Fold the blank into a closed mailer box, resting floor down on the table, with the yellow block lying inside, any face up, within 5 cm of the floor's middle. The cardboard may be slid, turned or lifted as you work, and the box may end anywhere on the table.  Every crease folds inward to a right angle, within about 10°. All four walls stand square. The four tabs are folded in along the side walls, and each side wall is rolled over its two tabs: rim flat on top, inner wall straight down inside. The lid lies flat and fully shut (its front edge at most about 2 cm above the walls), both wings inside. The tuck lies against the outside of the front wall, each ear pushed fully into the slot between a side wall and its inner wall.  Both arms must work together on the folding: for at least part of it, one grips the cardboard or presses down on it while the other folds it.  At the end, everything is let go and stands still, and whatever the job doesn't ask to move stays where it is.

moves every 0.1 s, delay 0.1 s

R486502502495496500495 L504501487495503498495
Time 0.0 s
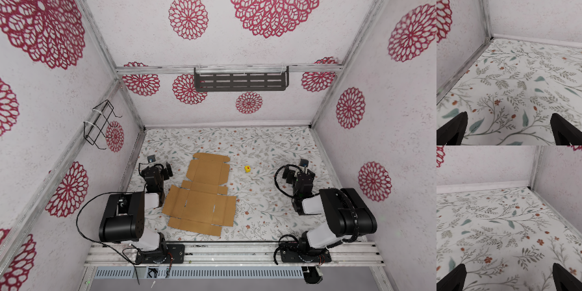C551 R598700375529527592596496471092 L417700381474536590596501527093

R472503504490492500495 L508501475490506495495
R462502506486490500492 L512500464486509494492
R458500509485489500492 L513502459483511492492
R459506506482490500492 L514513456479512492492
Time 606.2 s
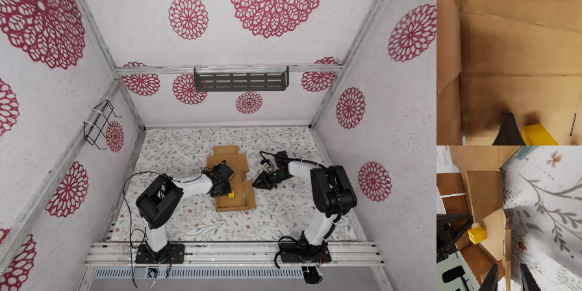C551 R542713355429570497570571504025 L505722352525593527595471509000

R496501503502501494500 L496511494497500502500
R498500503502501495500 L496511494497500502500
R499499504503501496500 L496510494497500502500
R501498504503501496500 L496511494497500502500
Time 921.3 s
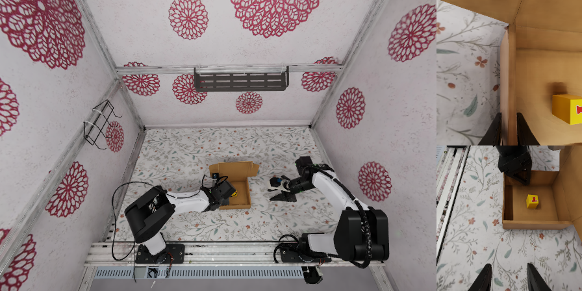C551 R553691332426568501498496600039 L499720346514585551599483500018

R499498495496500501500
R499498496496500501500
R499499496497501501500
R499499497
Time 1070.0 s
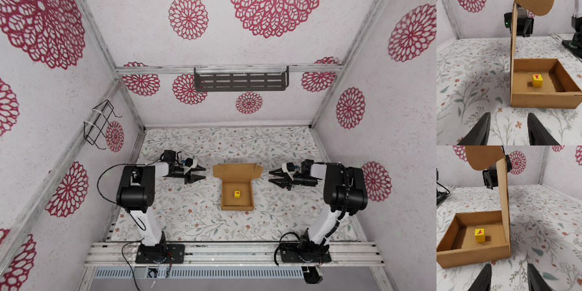C551 R558695358403513522522498598039 L482697365598520503502505400043

L500499496495502494500
L500498496495502494500
L500498497496501494500
L500498498496501494500
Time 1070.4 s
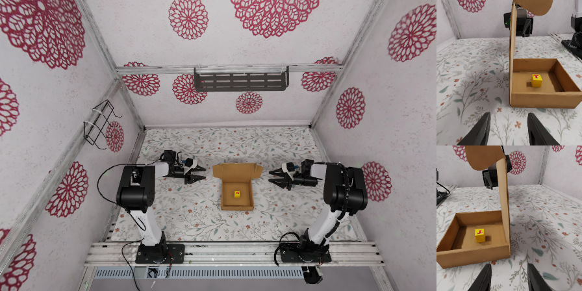C551 R558695358403513522522498598039 L481697364598520503502505400043

L500498498496501494500
L500498497495501494500
L500499496495501494500
L500499496495502494500
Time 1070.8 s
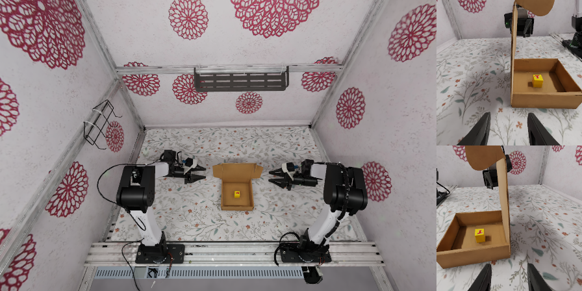C551 R558695358403513522522498598039 L482697365598519503502505400043

L500499495495502494500
L500499495495502494500
L500498497495501494500
L500498497495501494500
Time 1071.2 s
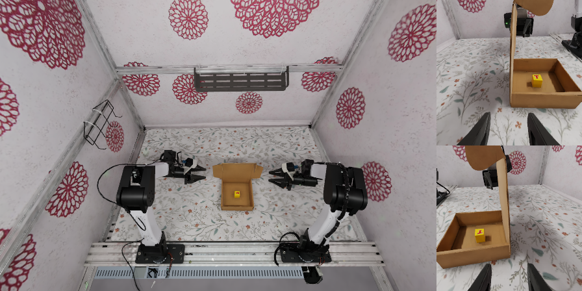C551 R558695358403513522522498598039 L482697364598520503502505400043

L500498497495501494500
L500499496495502494500
L500499496495502494500
L500498496495502494500
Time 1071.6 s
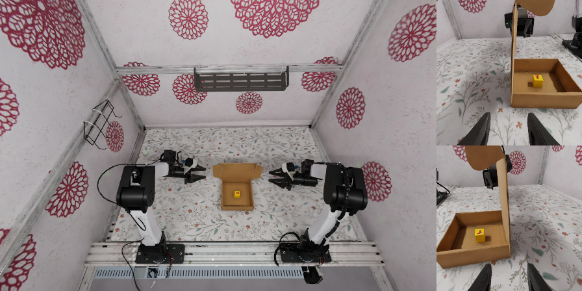C551 R558695358403513522522498598039 L482697365598519503502505400043

L500498497496501494500
L500498498496501494500
L500498497496501494500
L500499496495502495500
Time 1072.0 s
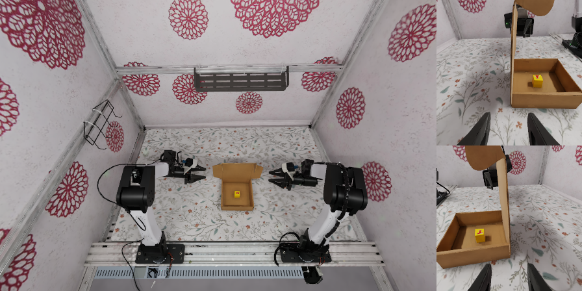C551 R558695358403513522522498598039 L482697365598519503502505400043

L500499496495502495500
L500499496495502495500
L500498498495501494500
L500498499496501494500
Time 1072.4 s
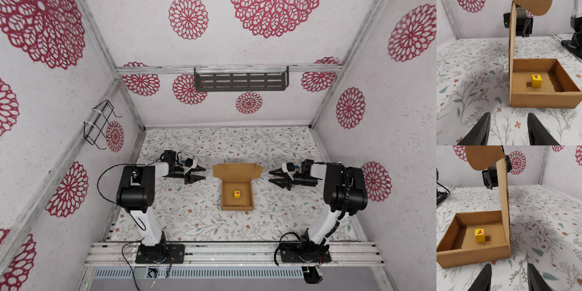C551 R558695358403513522522498598039 L482697364598520503502505400043

L500498498496501494500
L500498497495501494500
L500499497495501494500
L500499496495501494500
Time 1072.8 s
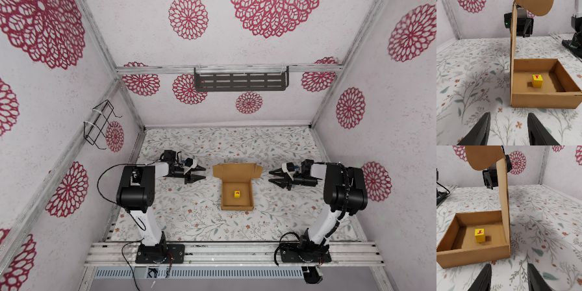C551 R558695358403513522522498598039 L482697365598519503502505400043

L500499496495502495500
L500499496495502495500
L500499496495502495500
L500499497495501494500
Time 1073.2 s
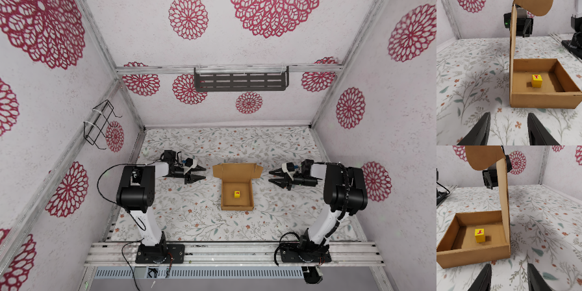C551 R558695358403513522522498598039 L482697364598520503502505400043

L500498499496501494500
L500498498496501494500
L500499497495501494500
L500499497495501494500
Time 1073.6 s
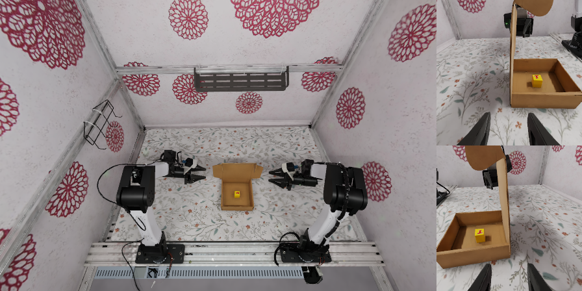C551 R558695358403513522522498598039 L482697364598519503502505400043

L500499496495501494500
L500499496495501495500
L500499495495502495500
L500499495495502495500
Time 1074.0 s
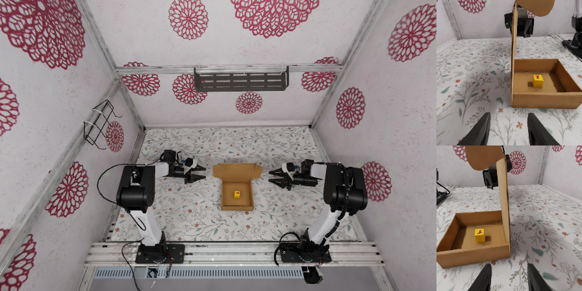C551 R558695358403513522522498598039 L482697365598519503502506400043

R497493497501506497500 L508500496495502495500
R494485494503512495500 L517500498495502494500
R492475494506518492500 L524501497495502495500
R493465508511521490500 L529499497496503495500
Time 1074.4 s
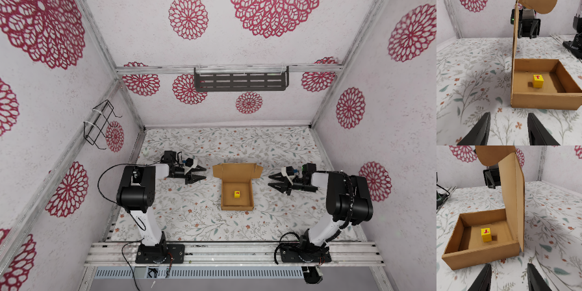C551 R556695353405515526527502596039 L483698364598519503503502400043

R494466512511524490500 L527495501499503496495
R496466511509526491500 L524494504500502496495
R498466512509527492500 L521497503500501497494
R499469510508528492500 L521501501
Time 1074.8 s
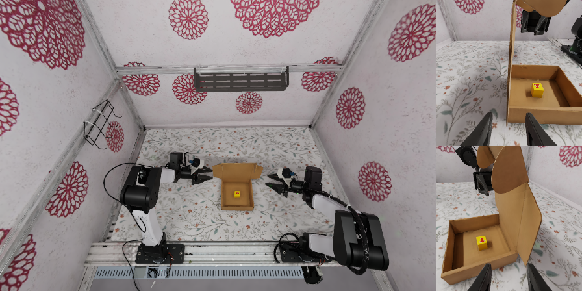C551 R552687350412522543541490590039 L491698364599516501501502400038

R499473506507528492500 L515503500
R501476505505529493500 L509505500497501499500
R503480504504530493500 L504506499496501499500
R506483504502531493500 L503507497496501499500
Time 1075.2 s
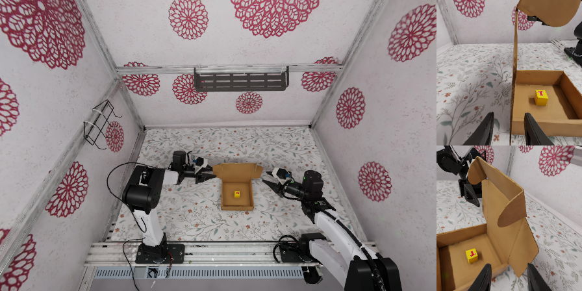C551 R547676348423523560556477580039 L495696365599516502502503400036

R508483504503532492500 L503507496496502499495
R510478506504533492500 L503508496497502499495
R511477509505533498500 L503508495496502499492
R512480513505533503500 L503508495496502499492
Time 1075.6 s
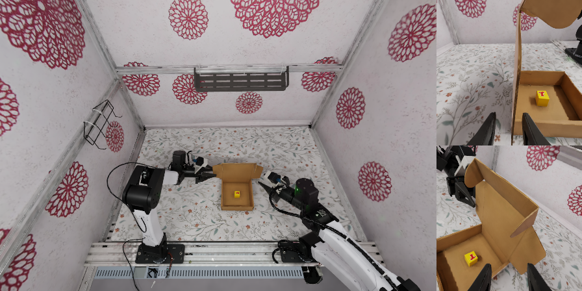C551 R543673344437528573566471569039 L495696365599515503502503400030

R513485514505533508500 L503509495496502499492
R512483513505532511500 L503509495496502499492
R510482513506532514500 L503509495496502499492
R509479512507531516500 L503509494496503499492
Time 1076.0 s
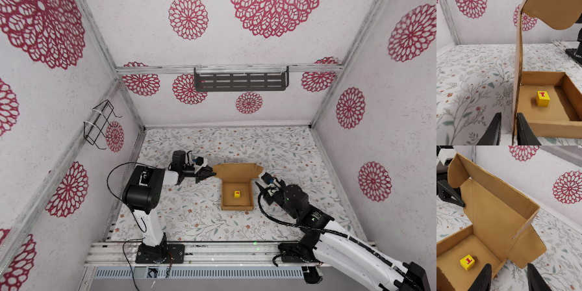C551 R540674344453530583579471555039 L495696365599515503503503400018

R508477511509531517500 L503509494496503500493
R508474510509531519500 L503509494496503500494
R507472509510530520500 L503509494496503499495
R507469508510530521500 L503508495497503499495
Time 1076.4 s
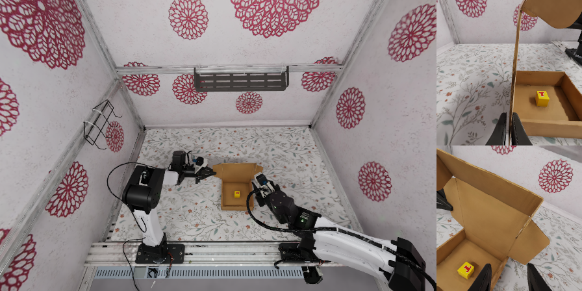C551 R538677344470529591589474538039 L495696365599515503503503400007

R505465507511529523500 L503508495497503499495
R503463506511529524500 L503508495497503499500
R503465505510528524500 L503508495497503499500
R504469504509526522500 L503508495497503499500
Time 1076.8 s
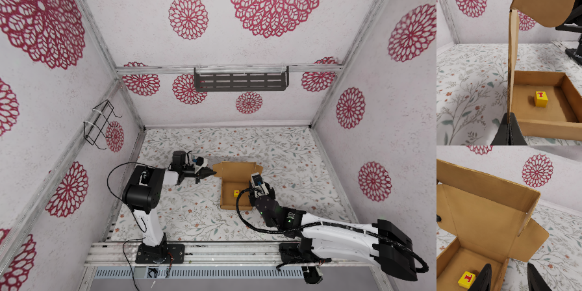C551 R535677344486525596596480519039 L495696365599515503503503400002

R507474503508523519500 L503508495497503499506
R508478501508522516500 L503508495497503499500
R506481500507521515500 L503508495497503499500
R505482499507519514500 L503507496497502499500
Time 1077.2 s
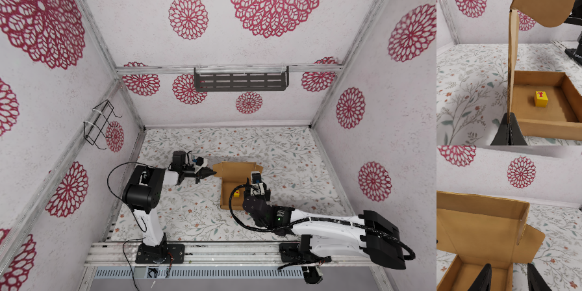C551 R533674345500522598600491502039 L495696365599515503502503400002

R507483499507515511500 L502507496496502500500
R511484500507511509500 L502507496496501501500
R511484500507509507500 L502507496496501501500
R508483500507507506500 L502507496495500501500
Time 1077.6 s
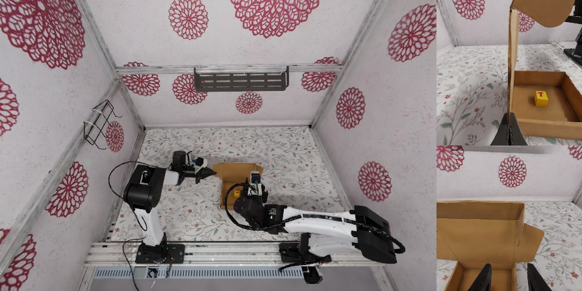C551 R533674345508521597600497493039 L495696365599514502501504400002

R507483501507506505500 L502507496495500501500
R506483501506506505500 L502507496495500501500
R505483501506506505500 L502507496496500501500
R505482501506506505500 L502507496496500501500
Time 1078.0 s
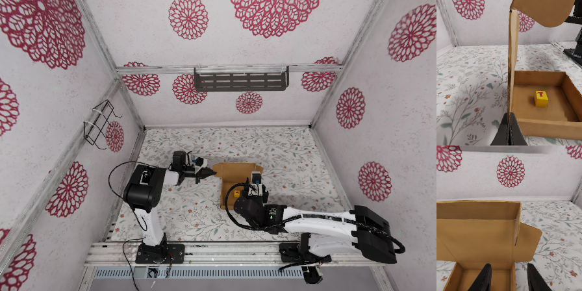C551 R534674345509522597600497492039 L495696365599514502501504400002

R505482501507505505500 L502507496496500501500
R505482501507505505500 L501507496495500501500
R505483501507505505500 L501507496495500501500
R505483501507505505500 L501507496496500501500
R505483501507505505500 L501506496496500501500
R505483501507505505500 L501507497496500501500
R505483501507505505500 L501507496496500501500
R505483501507505505500 L501507497496500501500
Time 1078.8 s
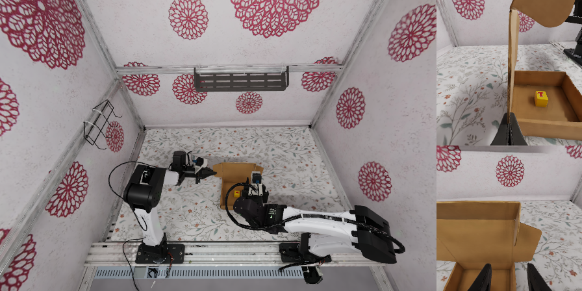C551 R534673345509522597600498491039 L495696365599514502501504400002

R504484501506505505500 L501507497496500501500
R503487500505504504500 L501507497496500501500
R502490500503502503500 L501507496496500501500
R501492500502501503500 L501507496496500501500
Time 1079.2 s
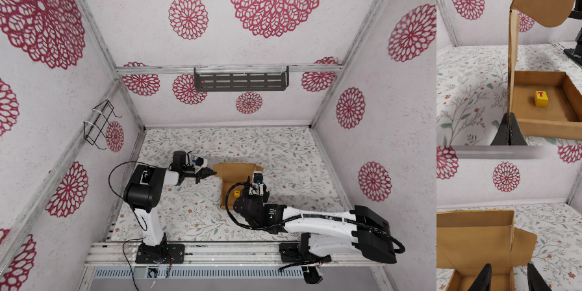C551 R535671345512518598599499488039 L495696365599514502501504400002

R500492500502501503500 L501506497496500501500
R500493500502501503500 L501506497496500501500
R500493500502501503500 L501507497496500501500
R500494500 L501507496496500501500
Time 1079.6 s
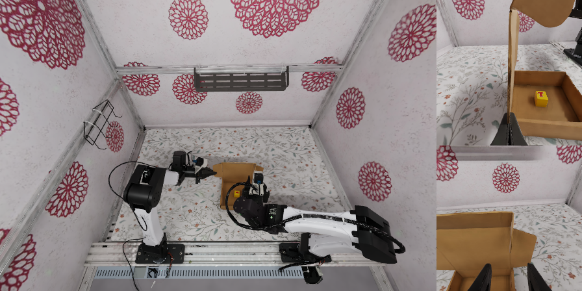C551 R535671345512517598599500487039 L495696365599514502501504400002

R500494500 L501506497496500501500
R500495500 L501506497496500501500
R500495500 L501506497496500501500
R500495500 L501506497496500501500
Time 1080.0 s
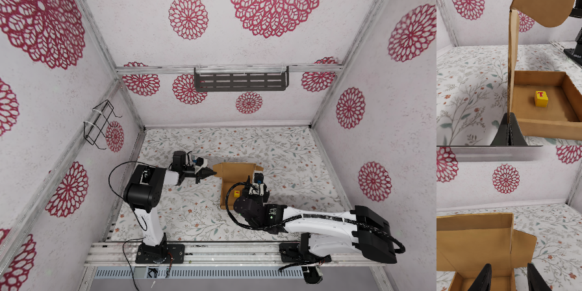C551 R535670345512517598599501487039 L495696365599514502501504400002

R501495500 L501507497496500501500
R501495500 L501506497496500501500
R501496500 L501506497496500501500
R500496500 L501506497496500501500
R500497500 L501506497496500501500
R500497500 L501506497496500501500
R500497500 L501506497496500501500
R500497500 L501506497496500501500
R500497500 L501506497496500501500
R500497500 L501506497496500501500
R500497500 L501505497496500501500
R500497500 L501506498496500501500
R500498500 L500506497496500501500
L500506498496500501500
L500506498496500501500
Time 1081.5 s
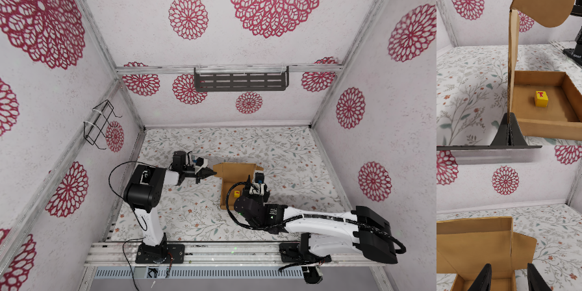C551 R535670345513516598599503487039 L495696365599514501501504400002

L500505498496500501500
R501500506499501500495 L500503499498500500500
R501501512499501500495 L500500501500500500500
R501503517499502500492
R501505520498502500495
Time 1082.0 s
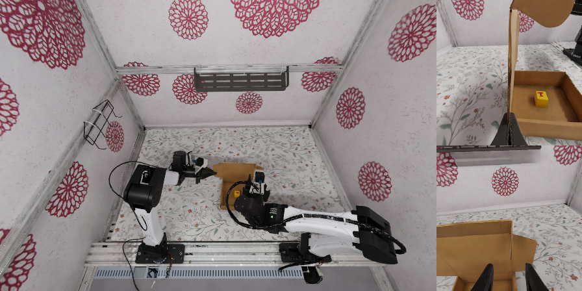C551 R535668346514515598599504485034 L495696365599514501501504400002

R498508515
R496509514497498499493
R495508513498497499495
R496508512498498499500
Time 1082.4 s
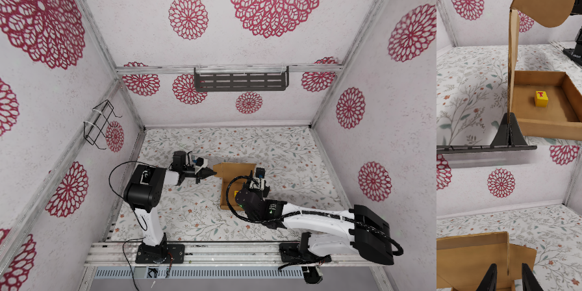C551 R536668350517515597598505483026 L495696365599514501501504400002

R497511511497497498500
R497513510497497497500
R498513511497497497500
R498514509497498497500
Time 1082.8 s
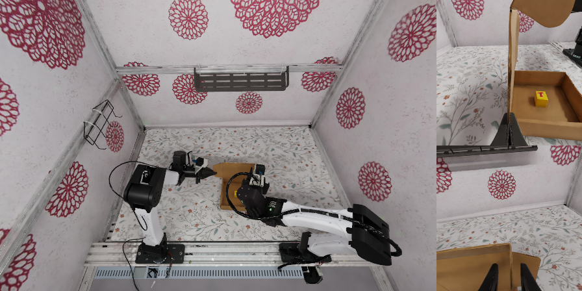C551 R536667353516515598598507483025 L495696365599514501501504400002

R499515506497497496500
R499515503496497496500
R499515502496498496500
R500514502496498497500
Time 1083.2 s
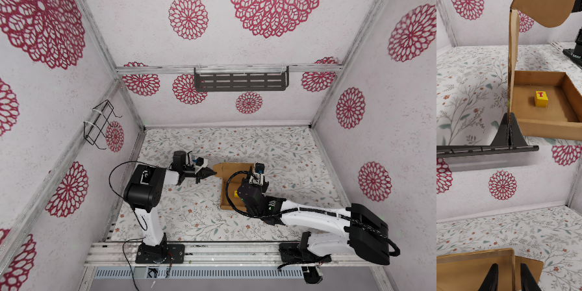C551 R536667354516515598598507483025 L495696365599514501501504400002

R500514502497498497495
R500514502496498496495
R500514502496498497492
R500514502496498497492
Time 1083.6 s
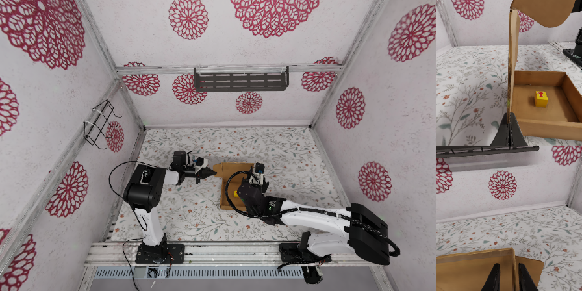C551 R536667354516515598598507483020 L495696365599514501500504400002

R500514502497498496492
R500514502497498496493
R500514502497498497495
R500514502496498497495
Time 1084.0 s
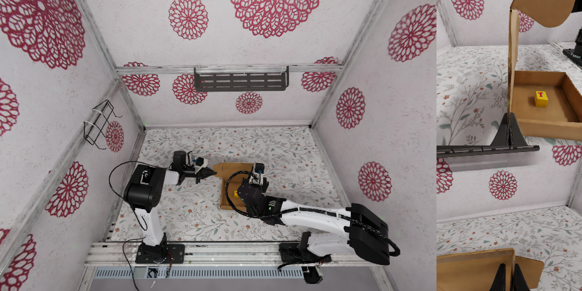C551 R536667355516515598598507483008 L495696365599514501500504400002

R500514502496498497495
R498515502496497497500
R497515501496497497500
R497515501496496497500
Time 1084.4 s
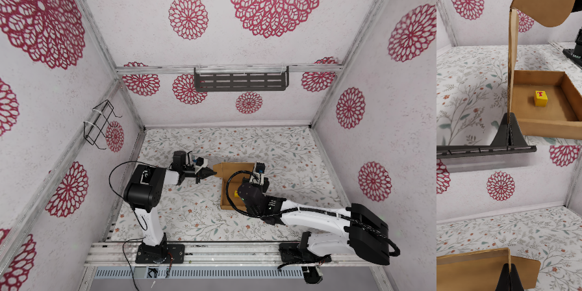C551 R537667355517514597598507482002 L495696365599514501501504400002

R497515501496496497500
R497515501496494496506
R498515501496492494500
R498515501496489493500
R499515501496488492500
R498515501496488492500
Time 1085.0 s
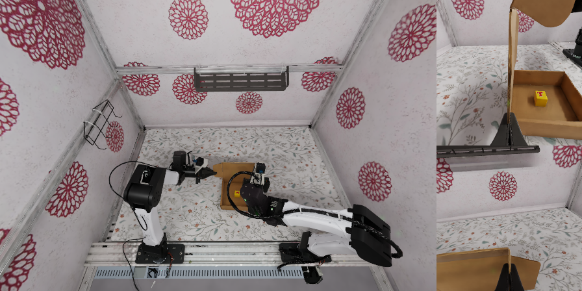C551 R537667355514514598599505485002 L495696365599514501500504400002

R498515501496489492500
R498514501496490493500
R498515501496490493500
R498515501496491494500
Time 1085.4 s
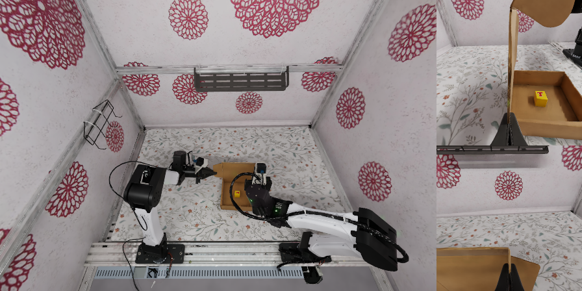C551 R537667355508514599600501492002 L495696365599514501500504400002

R497515501496493495500
R497515501496495495500
R497515501496495496500
R498514501496496496500
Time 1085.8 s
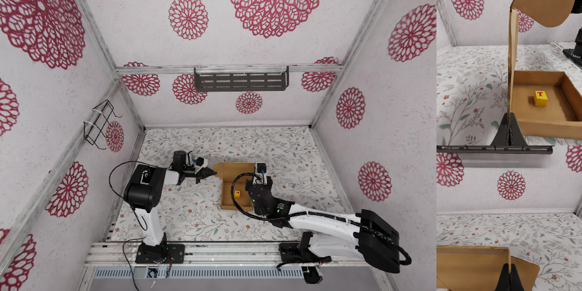C551 R537667355505514599600499495002 L495696365599514501500504400002

R498514501496496496500
R498514501496496496500
R498514501496496496500
R498515501496496496500
R498515501496496496500
R498514500497496496500
R498514500497496495500
R498514500497496496500
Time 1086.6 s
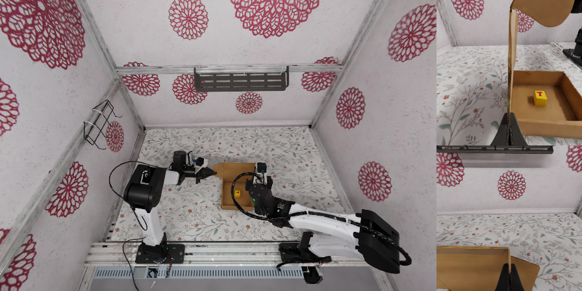C551 R537667355505514599600500495002 L495696365599514501500504400002

R498514500496496496500
R498514500496497496500
R498514500496497496500
R498514499496497495500
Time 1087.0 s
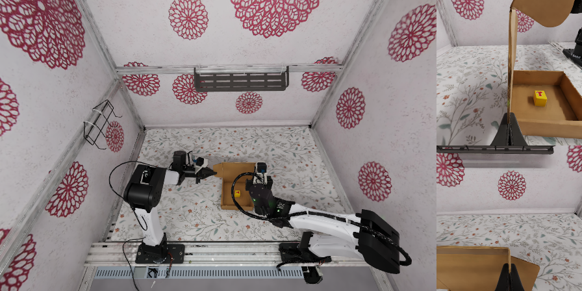C551 R537667355504514599600500496002 L495696365599514501500504400002

R498514499496497496500
R498514499496497496500
R498511499496496495500 L500500500
R498508500496494494500 L501500501
R498508499496495494500
R498506500497494494500
R498503500497494494500
R498503500498495495500
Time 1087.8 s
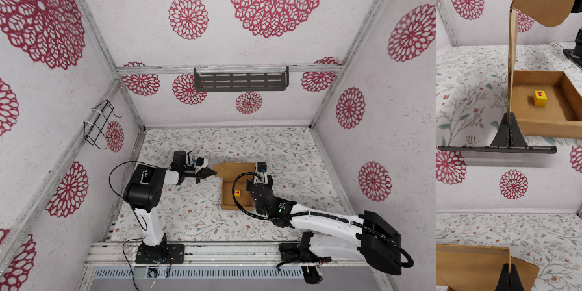C551 R537667355502515599600498498002 L495696365599514501500504400002

R498504500498496496500
R498504500498497496500
R498504500498497497500
R498504500498497497500
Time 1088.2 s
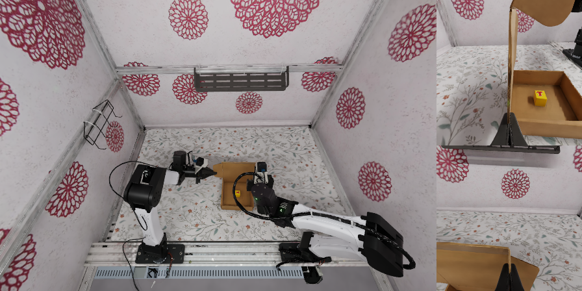C551 R537667355500516599600496500002 L495696365599514501500503400002

R498504500499497497500
R498504500499497497500
R498504500499497497500
R498504500499498498500
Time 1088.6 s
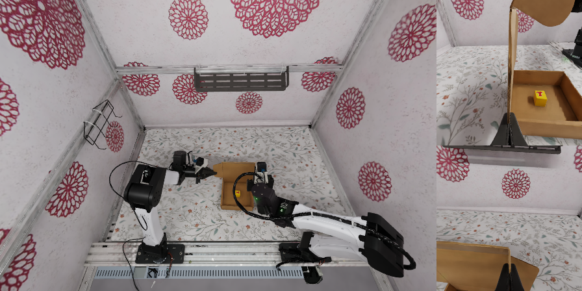C551 R537667355500516599600496501002 L495696365599513501500503400002

R498505500499498498500
R498505500499498498500
R498504500499498498500
R498505500499498498500
R498505500499498498500
R498504500499498498500
R498505500499498498500
R498505500499498498500
R498505500499498498500
R499502500499498498538
R499500500499499499538 L501500501
R501498500500500500522
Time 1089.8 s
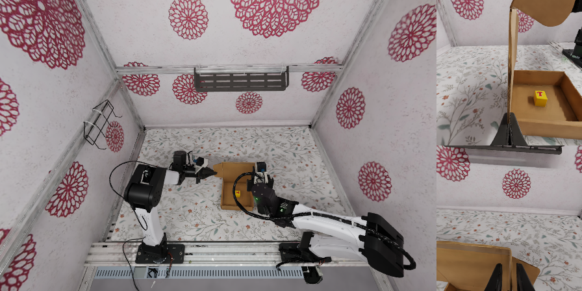C551 R537667355500516599600495501028 L496696365599514500500503400002

R502496500
R502494492
R502494485
R502494481
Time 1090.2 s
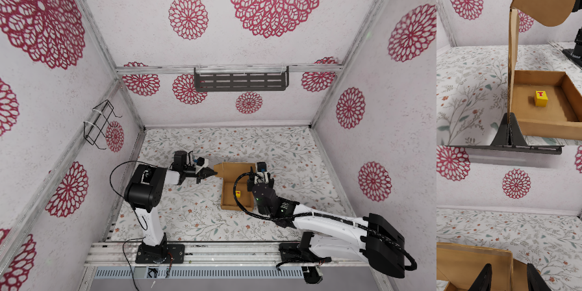C551 R538667354499516599600494502039 L496696365599514500500504400002

R503496481
R505498485500503501500
R505499490500504501500
R505499492500504501500
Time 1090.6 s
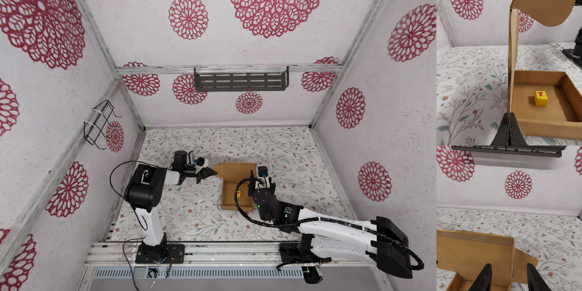C551 R537665348498516599600494503039 L496696365599514500500504400002

R504498492500503501500
R504497491
R503495491500503502500
R503494491500503502500
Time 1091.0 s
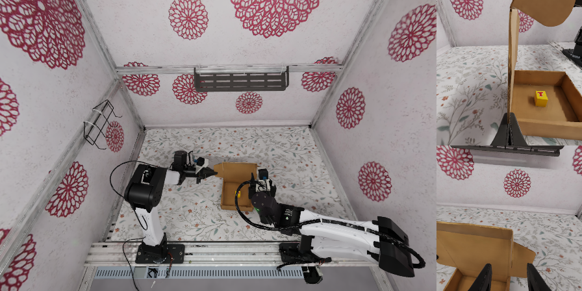C551 R537666346498516599600494503039 L496696365599514500500504400002

R503495493500503501500
R504496496501503501500
R504497498501503501500
R503496499
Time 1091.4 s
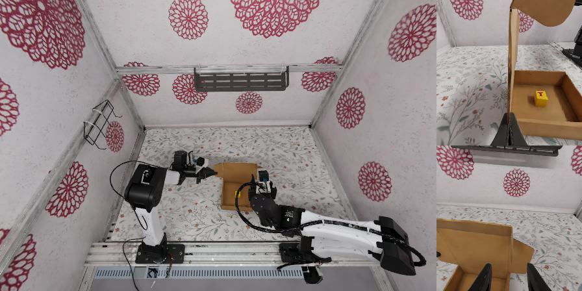C551 R538665344499517599600493502039 L496696365599514500500504400002

R502497499
R502497499
R502497499
R502497499
R502497499
R502497499
R502497499
R501497499
